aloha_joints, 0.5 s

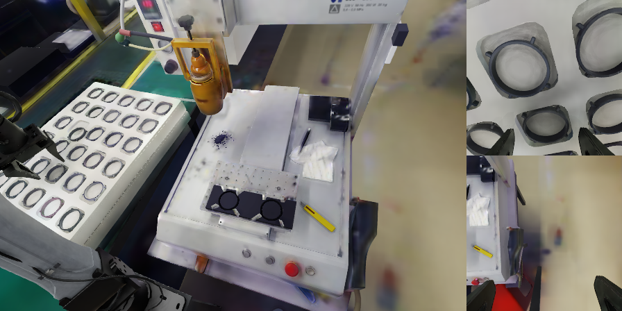R joints -12 76 97 -83 -6 -12, 274 -294 320, 48 0 -88, 2 -100 0, 92. L joints 61 108 93 -75 0 -7, 172 561 136, -1 0 -100, 93 -38 -1, 60. Camera 58 -17 522, 51 31 -80, 32 -93 -15
[1.061, 1.883, 1.629, -1.315, -0.004, -0.121, 0.65, -0.214, 1.326, 1.699, -1.454, -0.104, -0.207, 1.00]

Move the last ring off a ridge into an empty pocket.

[0.993, 1.954, 1.844, -1.412, -0.018, -0.272, 0.66, -0.214, 1.326, 1.699, -1.454, -0.104, -0.207, 1.00]
